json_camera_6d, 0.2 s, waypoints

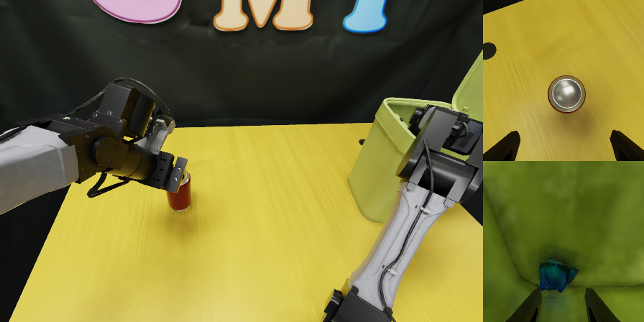R 419 106 705, -10 83 55, 100 8 5, 45. L -173 22 535, 10 18 98, 96 24 -14, 91. Camera 568, 8 -74 -67
{"right": {"position": [0.419, 0.106, 0.705], "rotation": [0.004, -0.555, 0.832, 0.995, 0.081, 0.050], "gripper": 0.045}, "left": {"position": [-0.173, 0.022, 0.535], "rotation": [0.256, -0.956, 0.147, 0.961, 0.236, -0.143], "gripper": 0.091}}

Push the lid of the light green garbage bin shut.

{"right": {"position": [0.426, 0.098, 0.692], "rotation": [0.001, -0.559, 0.829, 0.995, 0.081, 0.054], "gripper": 0.041}, "left": {"position": [-0.173, 0.022, 0.535], "rotation": [0.252, -0.958, 0.137, 0.962, 0.232, -0.144], "gripper": 0.092}}
